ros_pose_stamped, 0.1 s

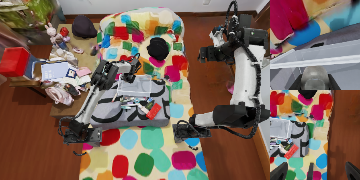R 273 -352 474, 47 1 -88, 1 -100 0, 94. L 437 62 50, 25 16 -96, -36 -90 -24, 39. Camera -174 21 996, 48 -2 -88, -4 -100 0
right_pose: {position: {x: 0.2731, y: -0.3517, z: 0.4743}, orientation: {x: -0.970, y: -0.007, z: -0.242, w: 0.003}}
right_gripper: {position: 0.0940}
left_pose: {position: {x: 0.4365, y: 0.0624, z: 0.0505}, orientation: {x: -0.969, y: 0.197, z: -0.108, w: 0.103}}
left_gripper: {position: 0.0385}

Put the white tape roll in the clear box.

right_pose: {position: {x: 0.2731, y: -0.3517, z: 0.4744}, orientation: {x: -0.970, y: -0.007, z: -0.242, w: 0.003}}
left_pose: {position: {x: 0.4434, y: 0.0666, z: 0.0380}, orientation: {x: -0.968, y: 0.199, z: -0.113, w: 0.102}}
left_gripper: {position: 0.0276}
